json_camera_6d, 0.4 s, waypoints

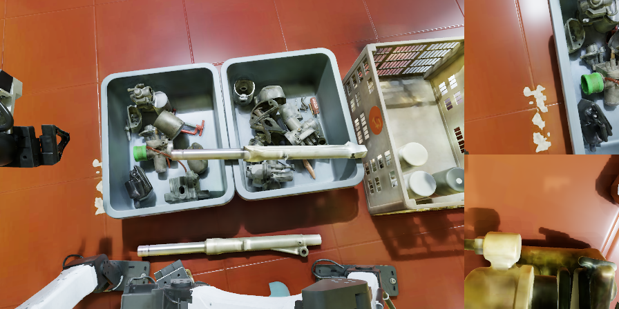R -127 335 684, -18 39 90, -47 -84 27, 91. L -353 -31 521, 3 -22 97, 100 2 -3, 91. Camera 784, -1 -27 -96
{"right": {"position": [-0.127, 0.335, 0.684], "rotation": [-0.862, 0.377, -0.337, -0.472, -0.841, 0.265], "gripper": 0.091}, "left": {"position": [-0.353, -0.031, 0.521], "rotation": [0.013, -0.974, -0.225, 0.999, 0.019, -0.026], "gripper": 0.091}}

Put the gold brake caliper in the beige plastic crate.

{"right": {"position": [-0.127, 0.337, 0.700], "rotation": [-0.875, 0.359, -0.324, -0.448, -0.856, 0.260], "gripper": 0.092}, "left": {"position": [-0.352, -0.031, 0.521], "rotation": [0.014, -0.974, -0.225, 0.999, 0.020, -0.025], "gripper": 0.091}}
